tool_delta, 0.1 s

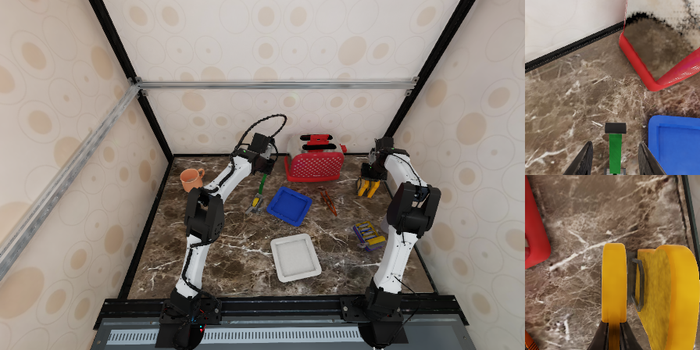R 481 775 630, 8 94 34, 97 0 -23, 9. L 20 715 651, 29 77 57, 89 0 -45, 40. Camera 879, 0 77 64, 100 0 0

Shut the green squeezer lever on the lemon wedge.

R500500500500500500496 L501501515501500499496
